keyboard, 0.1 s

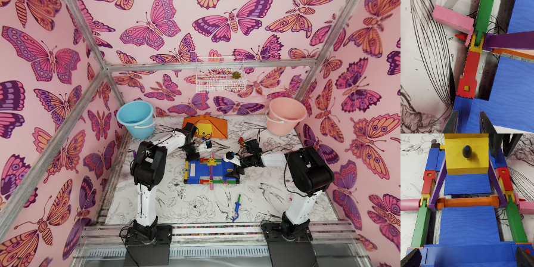R 127 823 424, -82 58 3, 5 0 100, 89. L -32 825 488, 35 94 4, 21 -4 -98, 20. Camera 872, -1 78 63, 100 2 0

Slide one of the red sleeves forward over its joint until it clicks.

L> d2 w1 e3 x1
